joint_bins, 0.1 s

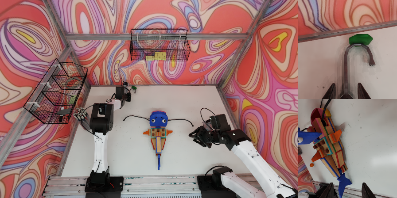R joints 14 53 45 -52 -25 52, 200 -182 156, 32 52 -79, -42 -67 -61, 40. L joints -6 136 92 9 5 3, 622 228 39, 80 -17 -57, -20 -98 1, 31. Camera -116 69 891, 63 -1 -78, -1 -100 0

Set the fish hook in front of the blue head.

128 128 128 128 128 128 109 127 132 134 126 126 128 85
